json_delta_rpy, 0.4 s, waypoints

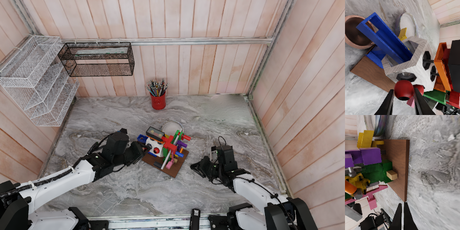R 230 -155 59, 41 70 -59, -29 -51 -81, 1. L 281 58 131, 53 -59 -61, 13 -66 74, 28. Camera -115 -55 858, 63 -1 -77, -3 -100 -1

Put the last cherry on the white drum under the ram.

{"right": {"position": {"x": 0.8, "y": -0.1, "z": 0.3}, "rotation": {"roll": 0.1, "pitch": -0.1, "yaw": 0.1}}, "left": {"position": {"x": 6.1, "y": -2.5, "z": 1.7}, "rotation": {"roll": -0.8, "pitch": -1.2, "yaw": 0.2}, "grip": 0.24}}
